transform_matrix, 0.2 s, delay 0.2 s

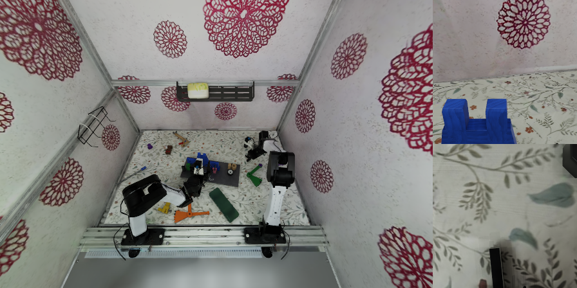R 478 -301 38, 31 29 -90, 57 -82 -7, 22. L 348 11 159, 98 -19 -1, -19 -98 -1, 61. Camera -118 -61 887, 64 -1 -77, -1 -100 0
right matrix: 0.763 0.569 0.309 0.478 0.492 -0.819 0.295 -0.301 0.421 -0.073 -0.904 0.038; gripper: 0.022
left matrix: 0.006 -0.185 0.983 0.348 -0.010 -0.983 -0.185 0.011 1.000 -0.009 -0.008 0.159; gripper: 0.061

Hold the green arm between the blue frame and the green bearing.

right matrix: 0.915 0.276 0.296 0.450 0.220 -0.953 0.208 -0.303 0.339 -0.125 -0.932 0.084
left matrix: 0.006 -0.185 0.983 0.348 -0.011 -0.983 -0.185 0.011 1.000 -0.009 -0.008 0.159; gripper: 0.060
